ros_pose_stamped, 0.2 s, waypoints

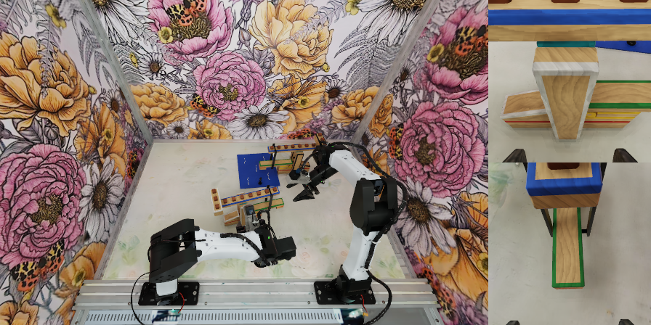R 332 -152 127, -19 69 -69, 97 24 -3, 64. L 210 32 118, 83 21 -52, 25 -97 1, 55. Camera -124 54 866, 64 -1 -77, -1 -100 1
right_pose: {position: {x: 0.3324, y: -0.1520, z: 0.1269}, orientation: {x: -0.573, y: -0.720, z: -0.232, w: 0.315}}
right_gripper: {position: 0.0637}
left_pose: {position: {x: 0.2096, y: 0.0318, z: 0.1183}, orientation: {x: -0.865, y: -0.113, z: -0.486, w: 0.057}}
left_gripper: {position: 0.0555}

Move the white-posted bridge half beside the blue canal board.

right_pose: {position: {x: 0.3329, y: -0.1513, z: 0.1270}, orientation: {x: -0.577, y: -0.719, z: -0.231, w: 0.312}}
right_gripper: {position: 0.0638}
left_pose: {position: {x: 0.2296, y: 0.0366, z: 0.1133}, orientation: {x: -0.861, y: -0.111, z: -0.492, w: 0.059}}
left_gripper: {position: 0.0559}
